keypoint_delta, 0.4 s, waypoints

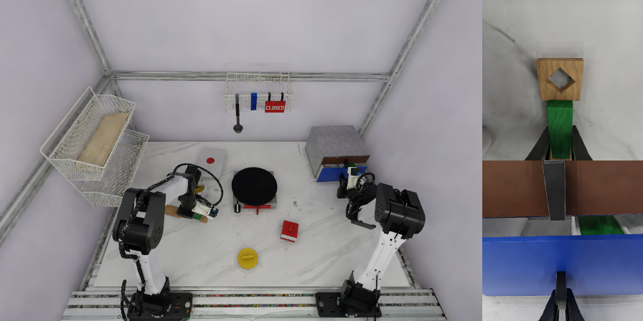R 466 844 607, -6 30 95, 100 1 6, 8. L -195 876 448, -4 100 1, -26 0 -97, 17. Camera 890, 1 76 65, 100 -1 0

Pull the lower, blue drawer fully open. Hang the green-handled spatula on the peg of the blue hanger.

R500501453511498502496497500 L500477499506501517497501484
